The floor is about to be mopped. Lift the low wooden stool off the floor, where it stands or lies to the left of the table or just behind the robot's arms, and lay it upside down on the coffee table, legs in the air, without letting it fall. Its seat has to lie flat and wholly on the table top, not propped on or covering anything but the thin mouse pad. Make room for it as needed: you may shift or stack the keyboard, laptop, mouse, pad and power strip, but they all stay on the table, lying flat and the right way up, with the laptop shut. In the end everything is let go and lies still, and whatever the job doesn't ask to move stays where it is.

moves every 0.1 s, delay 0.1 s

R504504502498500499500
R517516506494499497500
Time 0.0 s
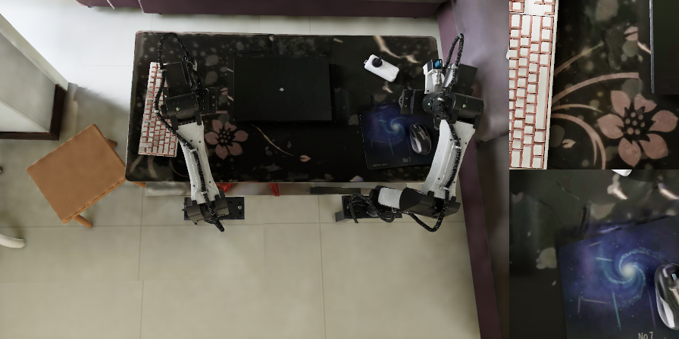C577 R635751359502589546600498498094 L470748357500588548600501499094

R534534510487496495500
R553553510481494493500
R566568506476490493500
R571574497475486494500
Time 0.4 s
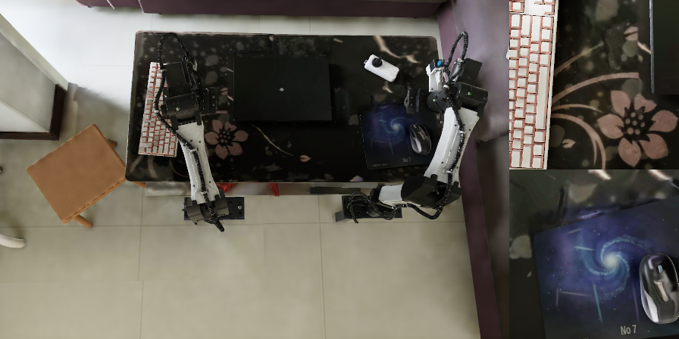C577 R646763361504595532600496499094 L470748357500588548600501499094

R569573488476484497500
R561567480478482500500
R547555478482483502500
R530538482488486502500
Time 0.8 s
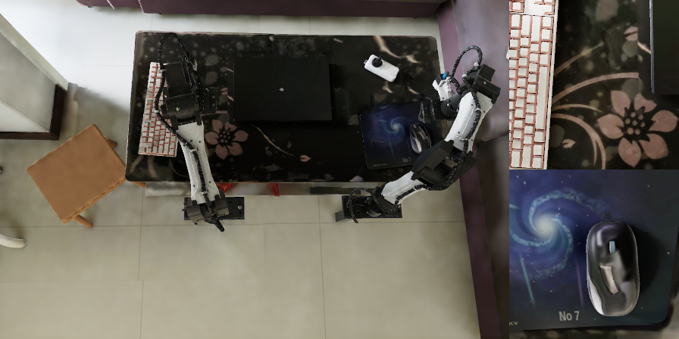C577 R668787358501600507600498510094 L470748357500588548600501499094

R514519488493489501500
R504507493496492501500
R500503495497495501500
R499503496497497502500
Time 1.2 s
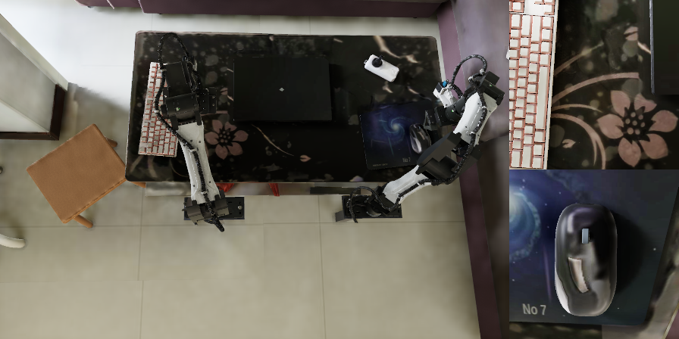C577 R673793355501600501598499519094 L470748357500588548600501499094

R499503496497498502500
R499503496497499502500
R499503496498499502500
R499502496
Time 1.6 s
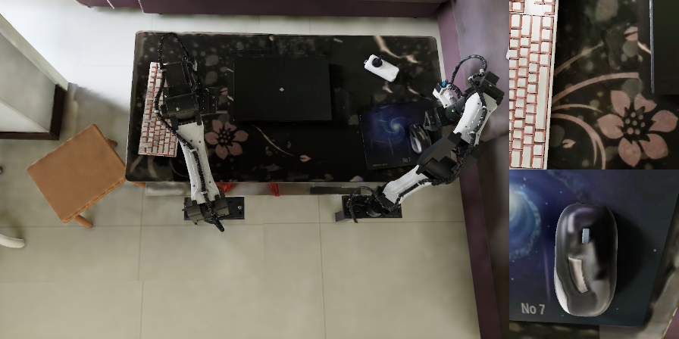C577 R673793355501600501598499520094 L470748357500588548600501499094

R499502495
R499502495497499501500
R499502495497499501500
R499502495
R499502495
R499502495
R499502495
R499502495
R499502496
R499502496
R499502496
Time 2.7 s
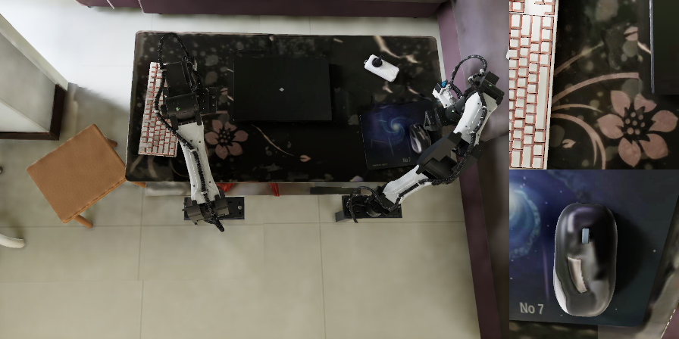C577 R674793355501600501598499521094 L470748357500588548600501499094

R499501496
R498500496
R498500496
R498500496
R498500496
R498500496
R498500496
R496515492499503501500
R495529488499505501500
R495534487499506501500
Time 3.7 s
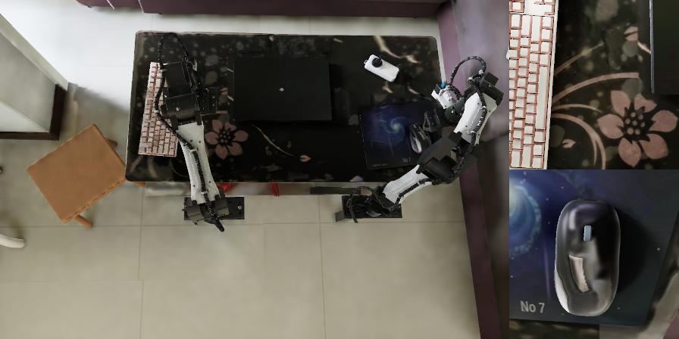C577 R673797353499600497598502521094 L470748357500588548600501499094

R500531496504506497500
R506527504507505494500
R506527506508505494500
R508514509508505494500
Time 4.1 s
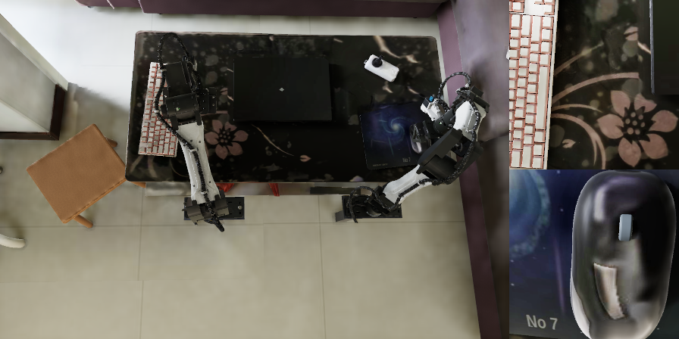C577 R669810347494599492598507518094 L470748357500588548600501499094

R509511511508504494500
R509510512507503494500
R506513509506503496500
R505512508505503496500
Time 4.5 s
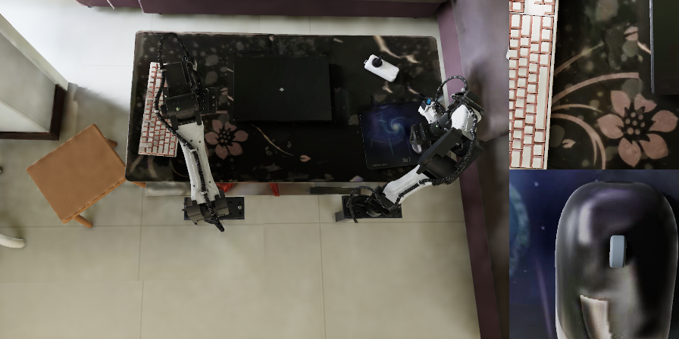C577 R670815348496600495599505516094 L470748357500588548600501499094

R505512507504503497500
R504512506504503497500
R504512506503503498500
R503512505503503498500
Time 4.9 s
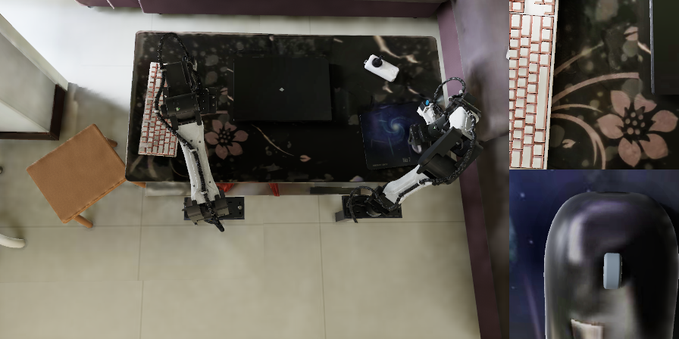C577 R671818348498600497599503516094 L470748357500588548600501499094

R504512506503502498500
R503510505502502498500
R503507505502502498500
R503505505502502498500
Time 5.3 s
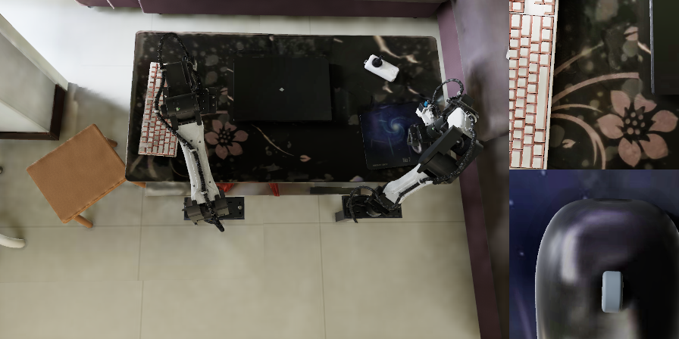C577 R671821348498600497599502516094 L470748357500588548600501499094

R502503504502502499500
R502503504502502499500
R502503504502502499500
R502503504502502499500
R502503504502502499500
R502503504502502499500
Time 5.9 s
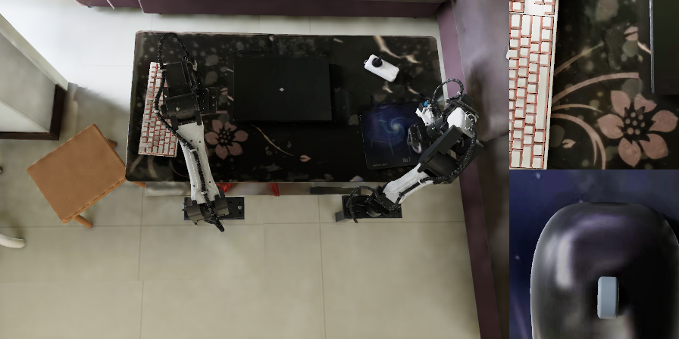C577 R671821349499600497599502516094 L470748357500588548600501499094

R501503503502502499500
R500502502
hold
hold
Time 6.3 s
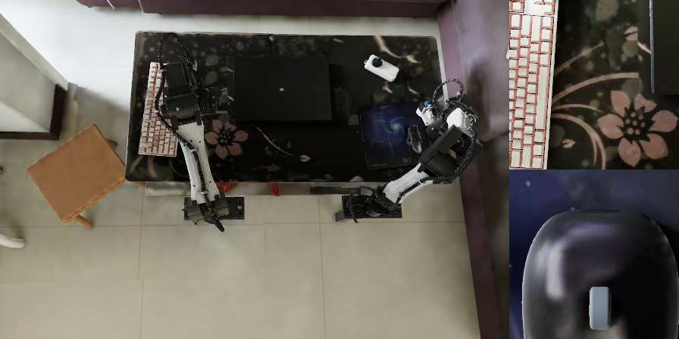C577 R671822349499600498599501515094 L470748357500588548600501499094

R500500501501501499495
R500500500500501499495
R500499500500500500491
R500498501500500500491
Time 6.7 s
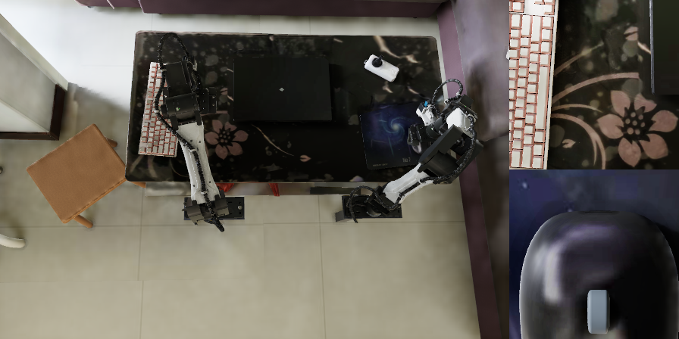C577 R671822349499600498599501514088 L470748357500588548600501499094

R500498501501500500491
R500498501500500500491
R500498501500500500491
R501498501500500500491
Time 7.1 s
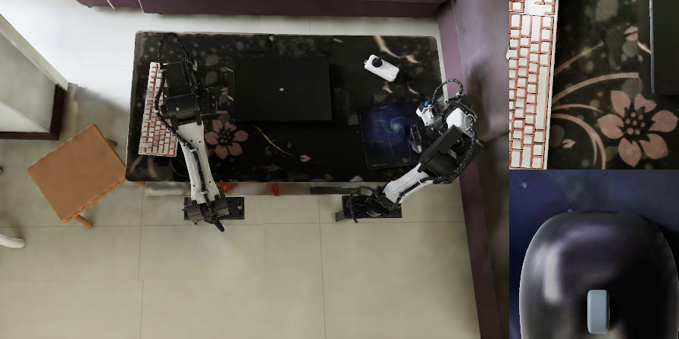C577 R671822349499600498599501514075 L470748357500588548600501499094

R501498501500500500491
R500498501500500500491
R500498501500500500491
R500498501500500500491
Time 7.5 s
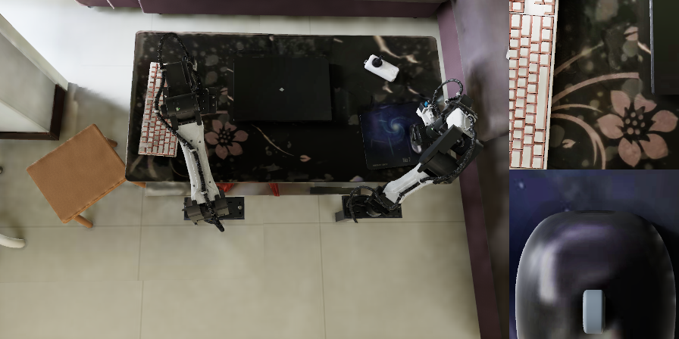C577 R672822349500600498599500514064 L470748357500588548600501499094

R500498501500500500495
R500498501500500500495
R499475500500500500495
R498451500500500500506
